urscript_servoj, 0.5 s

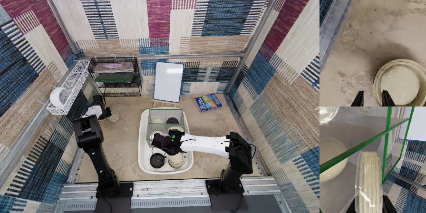R joints 67 99 74 -55 55 -18, 262 -51 164, 78 -23 -57, 58 -6 81, 24. L joints 16 119 89 -30 -3 -6, 484 453 66, 44 18 -88, 38 -92 0, 25. Camera -138 43 891, 64 0 -77, -3 -100 -2
servoj([1.1716, 1.7258, 1.2866, -0.9658, 0.9663, -0.3055]) # right
rq_move(189) # right
servoj([0.2805, 2.0799, 1.5468, -0.5260, -0.0533, -0.1054]) # left
rq_move(186) # left

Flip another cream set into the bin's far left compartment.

servoj([1.1667, 1.7729, 1.2017, -0.8282, 0.9670, -0.2489]) # right
rq_move(227) # right
servoj([0.2827, 2.1270, 1.5089, -0.4371, -0.0505, -0.1036]) # left
rq_move(185) # left
